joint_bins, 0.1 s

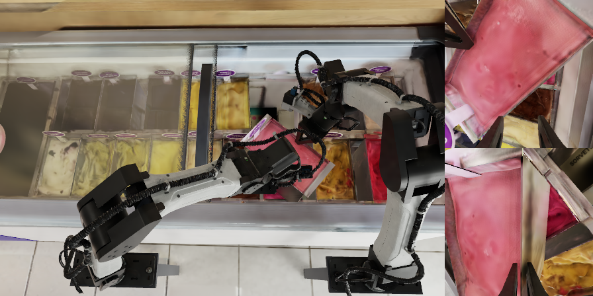R joints 11 123 83 -56 -27 -36, 343 -161 39, -18 43 -88, 67 -60 -43, 10. L joints -60 114 75 -27 -8 33, 246 -71 66, 31 -28 -91, -95 -3 -32, 37. Camera 1 3 891, 35 5 -94, 2 -100 -5

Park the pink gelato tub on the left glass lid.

128 128 128 128 128 128 0 127 129 132 121 125 89 103
